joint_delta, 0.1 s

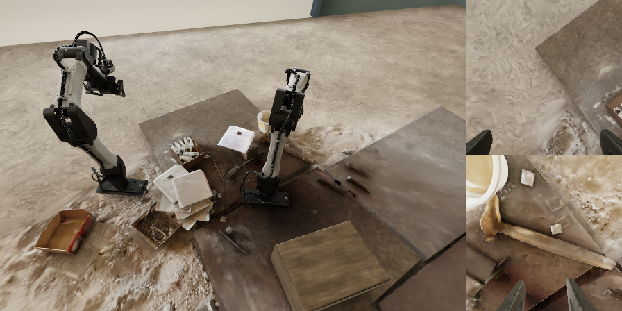R joints -16 106 98 -79 -1 -12, 343 -412 162, 4 0 -100, -6 -100 -1, 39. L joints 14 77 98 -85 5 11, 268 370 310, 45 1 -89, 3 -100 0, 94. Camera -529 -233 887, 65 6 -75, 10 -99 0

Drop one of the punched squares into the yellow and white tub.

R489572500503521489499
